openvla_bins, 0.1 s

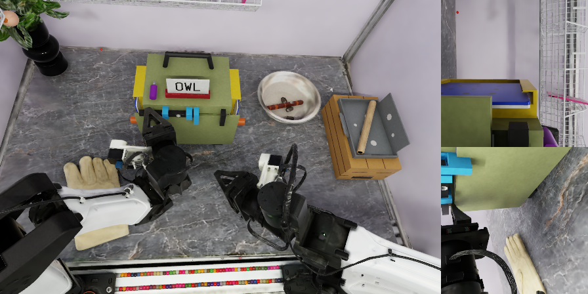R 4 73 596, -67 -40 63, 29 64 71, 30. L -166 -72 628, -42 -82 38, 10 -46 -88, 21. Camera 734, 9 -44 -89

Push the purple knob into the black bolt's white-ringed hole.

128 128 128 128 128 128 84 129 137 122 125 124 133 87
